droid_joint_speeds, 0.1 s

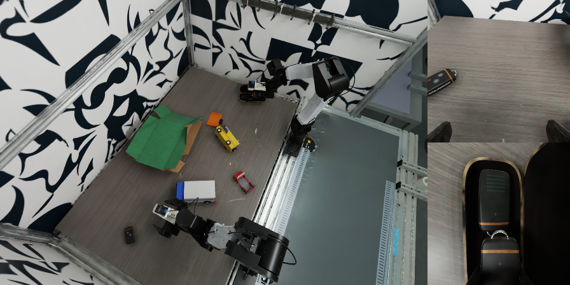R joints -40 85 41 -23 -12 -63, 264 -473 44, 44 -8 -89, 38 -89 27, 31. L joints -1 89 21 44 -3 -3, 385 313 77, 90 6 -42, 8 -100 3, 93. Camera 127 384 944, 22 -45 -87, -90 -44 0

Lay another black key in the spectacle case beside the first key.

[-0.01, 0.09, -0.04, 0.13, 0.00, -0.01, 0.82, 0.00, 0.00, 0.00, 0.00, 0.00, 0.00, 0.00]
